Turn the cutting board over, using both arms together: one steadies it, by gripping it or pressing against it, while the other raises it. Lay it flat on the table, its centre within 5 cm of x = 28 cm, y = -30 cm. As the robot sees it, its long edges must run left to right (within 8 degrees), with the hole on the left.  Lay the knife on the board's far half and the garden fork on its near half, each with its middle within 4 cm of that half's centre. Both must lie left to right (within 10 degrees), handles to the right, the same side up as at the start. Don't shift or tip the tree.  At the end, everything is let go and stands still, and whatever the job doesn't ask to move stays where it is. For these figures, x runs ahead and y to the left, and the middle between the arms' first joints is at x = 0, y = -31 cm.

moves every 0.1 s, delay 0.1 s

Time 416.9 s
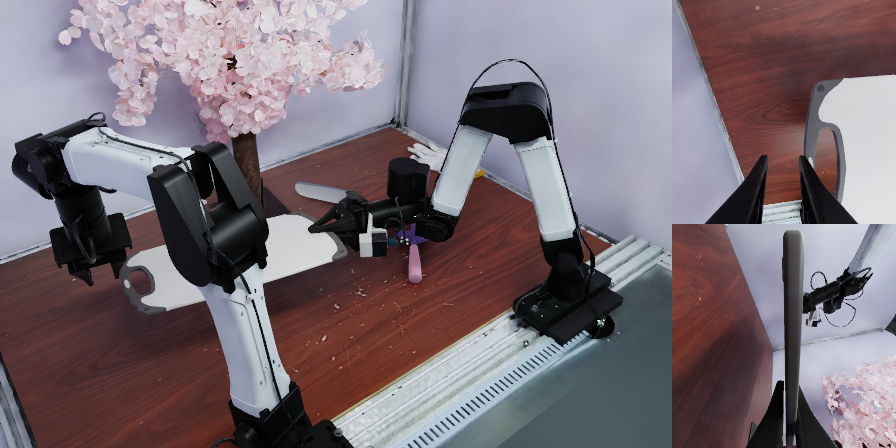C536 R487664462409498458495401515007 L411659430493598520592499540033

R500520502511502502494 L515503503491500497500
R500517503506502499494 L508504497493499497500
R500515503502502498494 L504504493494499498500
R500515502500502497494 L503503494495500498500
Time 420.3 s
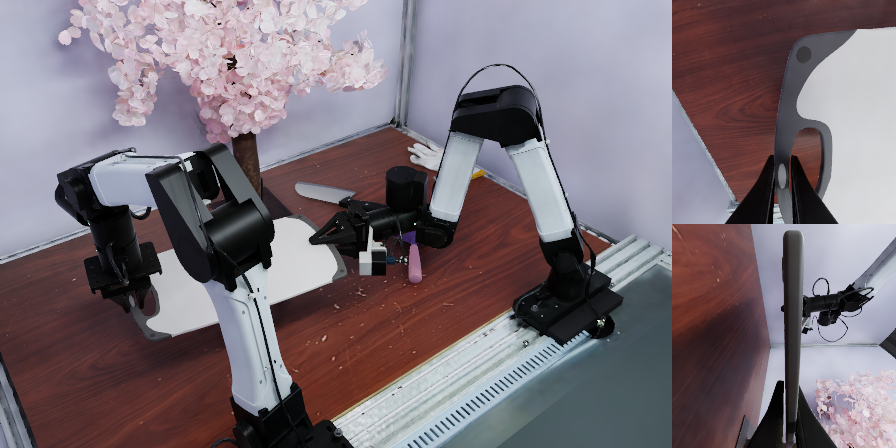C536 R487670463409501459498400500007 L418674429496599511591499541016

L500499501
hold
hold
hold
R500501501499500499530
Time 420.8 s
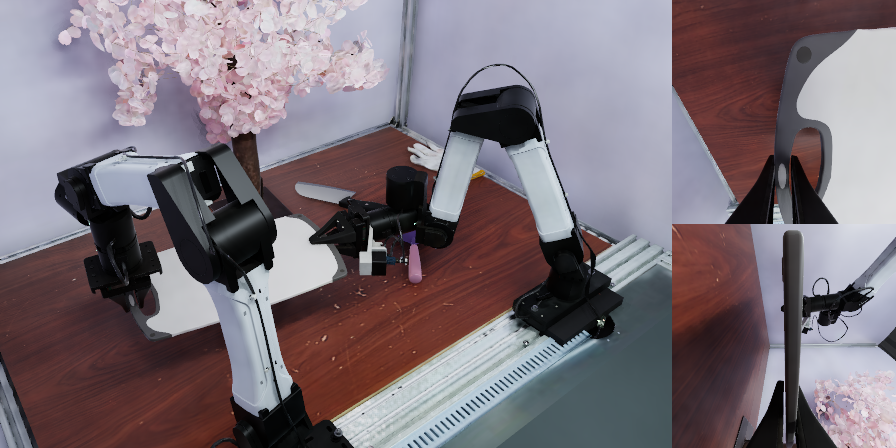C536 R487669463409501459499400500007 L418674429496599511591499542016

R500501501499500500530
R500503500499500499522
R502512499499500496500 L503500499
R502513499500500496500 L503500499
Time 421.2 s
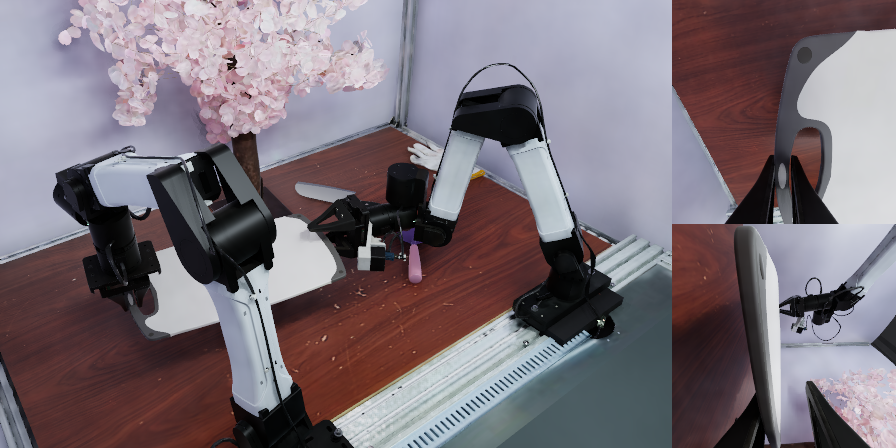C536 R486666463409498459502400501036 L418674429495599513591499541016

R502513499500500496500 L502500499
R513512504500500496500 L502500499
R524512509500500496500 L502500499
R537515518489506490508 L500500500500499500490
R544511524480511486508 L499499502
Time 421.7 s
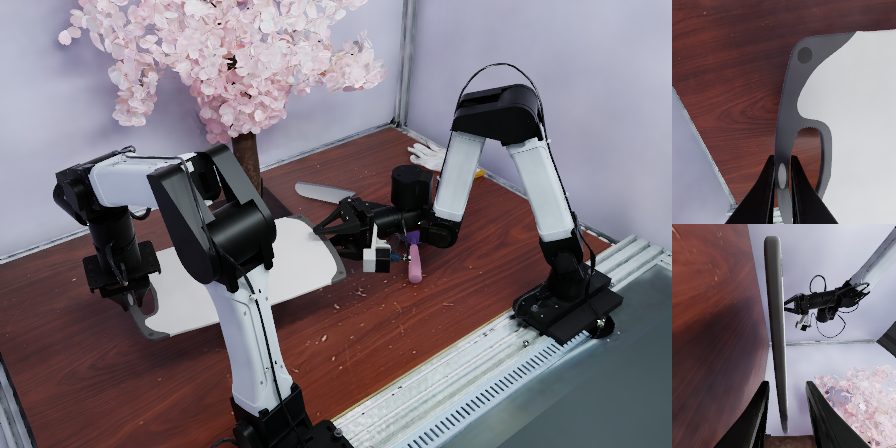C536 R490670465408501461498400503038 L418674429495599513591499541016

R541521523464520475506 L501501503
R536534522453527466500 L503503504500498501490
R531543518450530462500 L505505505
R532549515450531459500 L506507505500497501490
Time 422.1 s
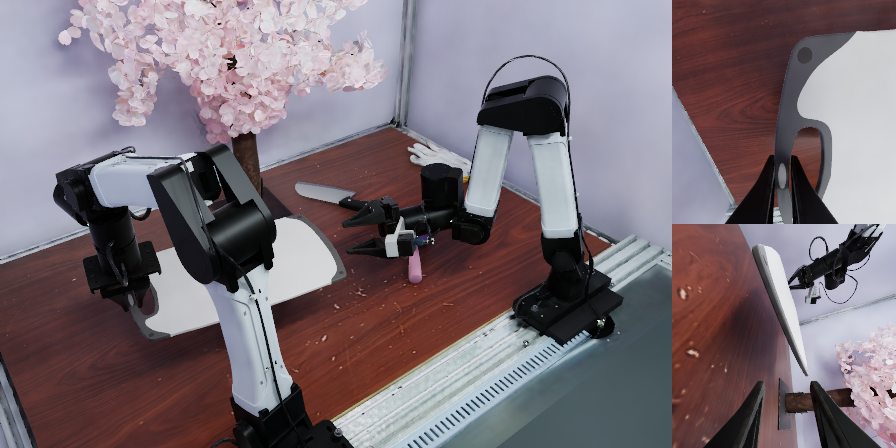C536 R503674472403512478481408535045 L418675429496599513591498542016

R533547509453531461500 L507506507501497501490
R535544505454530462500 L508506508501497502490
R535540503456530464500 L509506509501497502490
R535537503457530465500 L510506510501497503490
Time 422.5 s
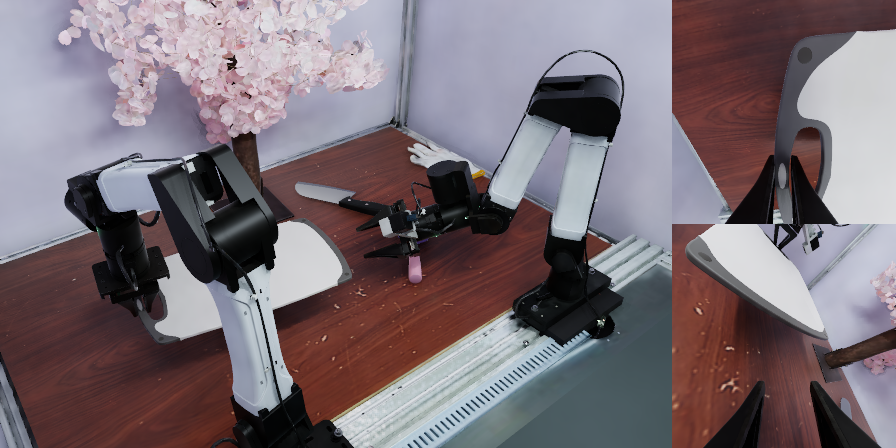C536 R510679476406533495474439575045 L421678430497599512590498543016

R533531503458531468500 L511507510501497503490
R530523505459531471500 L511508509501496502490
R528518506460533473500 L511508509501496502490
R528517507461535474500 L510508510501496502490
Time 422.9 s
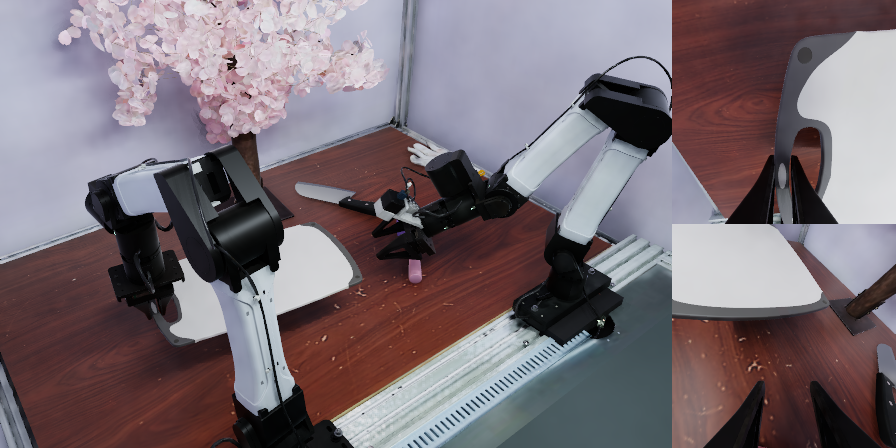C536 R517681478416554504490477597045 L426681432497599511590498544016

R530517507463538475500 L510508510501496503490
R531517508465540475500 L510507510501497503490
R533516510469543476500 L509506510501497503490
R533514511472545477500 L508506509501497503490
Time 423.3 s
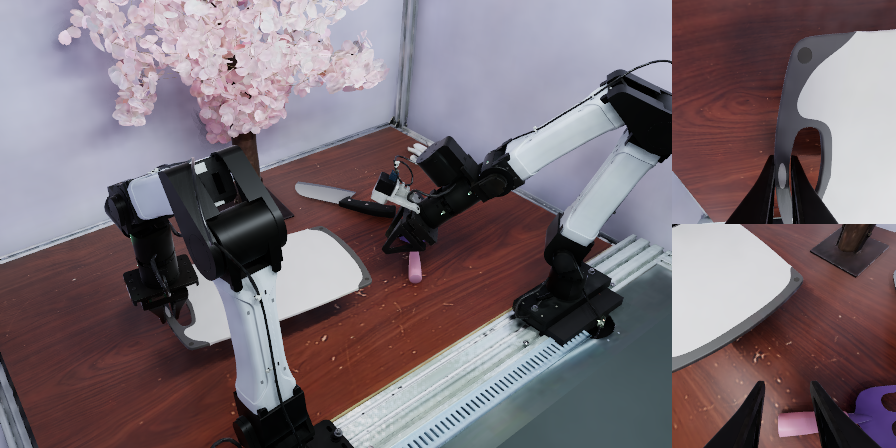C536 R522682482431571510524510597045 L430685433497600509589498545016

R534514511476547477505 L508506509501497502490
R536515511479549477505 L508506509501497502490
R536515509482549476500 L507506509501497502490
R538515506485548476500 L507506509501497502490
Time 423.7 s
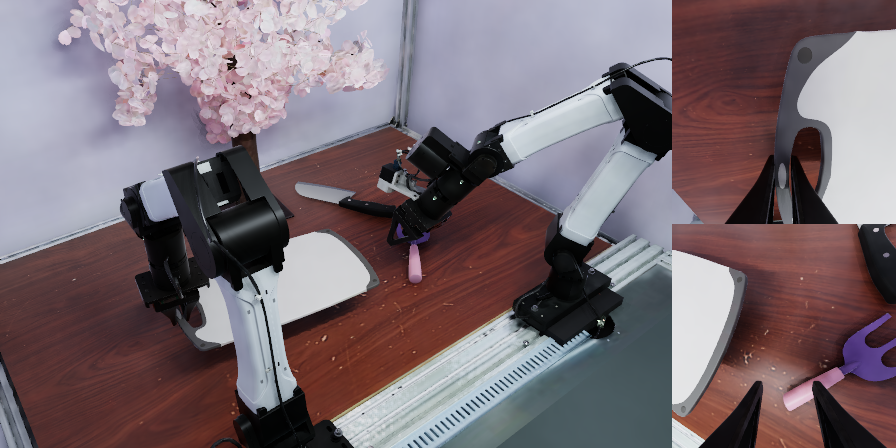C536 R528683486450585519566522572049 L434688435497600509589499546016

R534512506488546477500 L506507508501497502490
R532510506490544477500 L506507507501497502490
R528509506491540479500 L506507507501498502490
R525507506493537481500 L505506507501498502490
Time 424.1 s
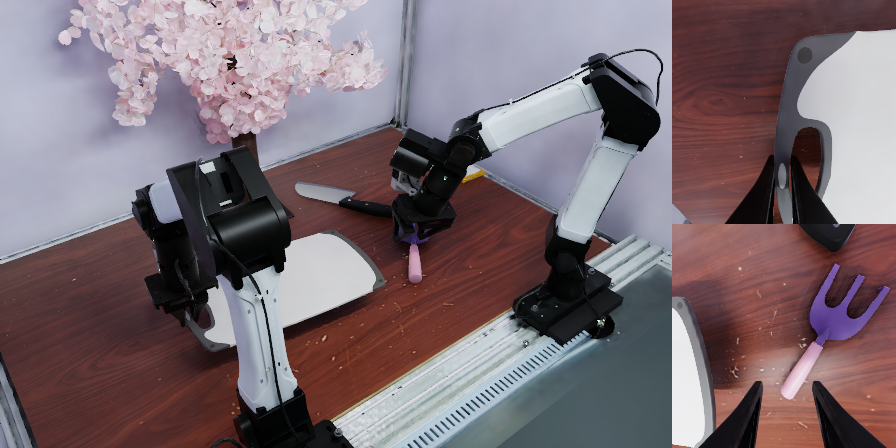C536 R533685489476594524593515534049 L437690436497600508588499547016

R524507505494532483500 L504505508501498502490
R522506505494528484500 L503505508501498502490
R517506505496522487500 L504506507
R513505507497518489500 L505507505500499502490
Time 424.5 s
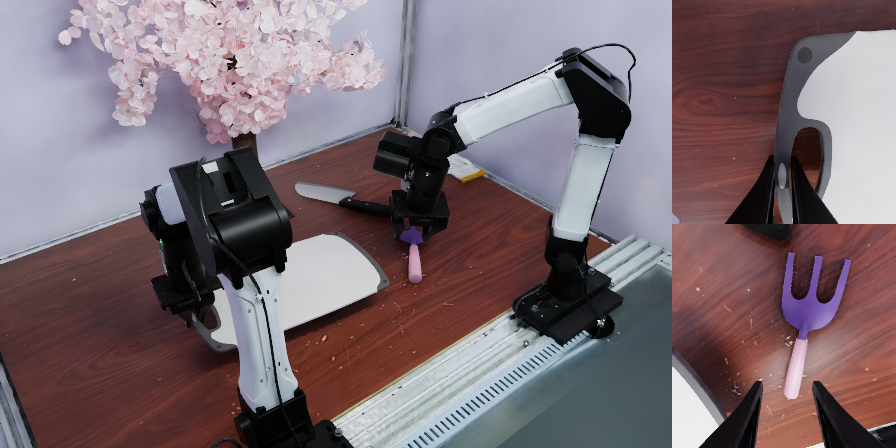C536 R535686491492597522600507504049 L439691437497600508588499547016

R512504504498511491500 L503506504
R513503502499506491500 L500503504
R514503500499503492500 L498502505
R514503500499501492500 L498502505
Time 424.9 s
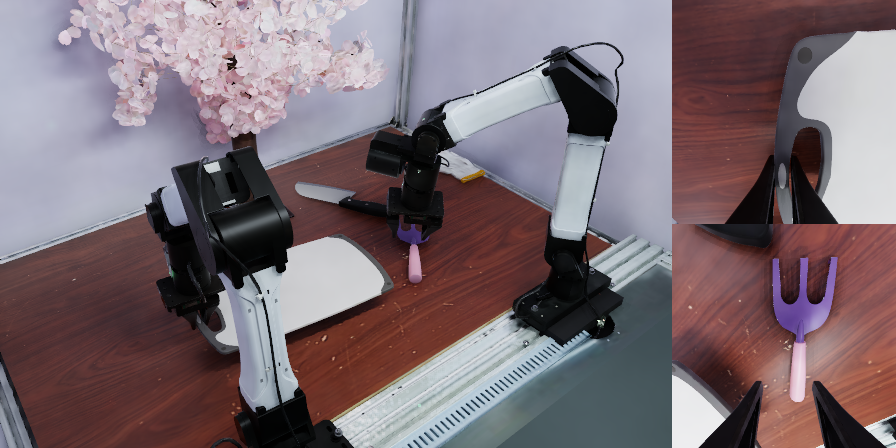C536 R534687492496598521600505493049 L440692437497600508588499547016

R513503500499501492500 L498502505
R513503500499500492500 L498502505
R511502500500500493500 L498502504
R509501500500500495500 L499502502
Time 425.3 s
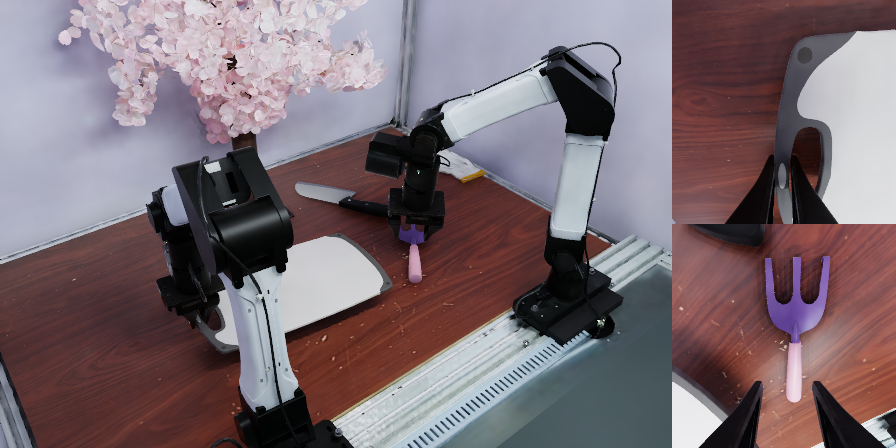C536 R536687492500598520600502492049 L440692437495600508588500547016

R505500500 L499502501
R502500500 L500502500
L501502500
L501502499
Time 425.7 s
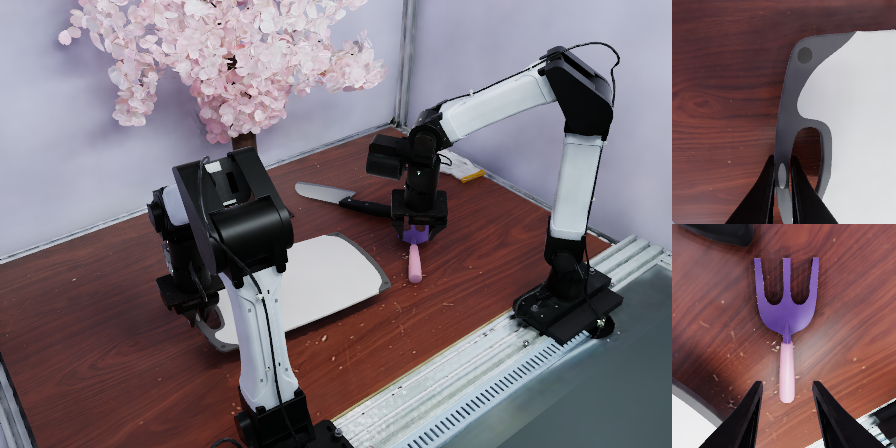C536 R538687492504598520600498492049 L440692438494599509588501548016

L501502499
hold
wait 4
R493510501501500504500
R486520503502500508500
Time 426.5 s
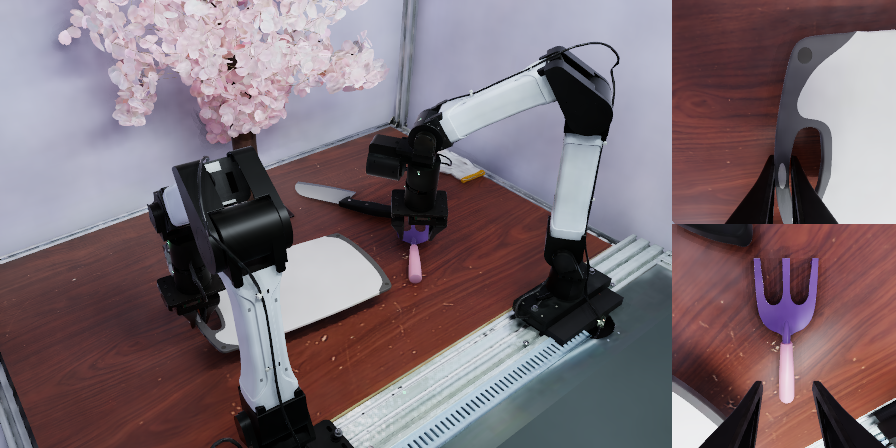C536 R538687492504598520600498492049 L440692438495600508588501548016

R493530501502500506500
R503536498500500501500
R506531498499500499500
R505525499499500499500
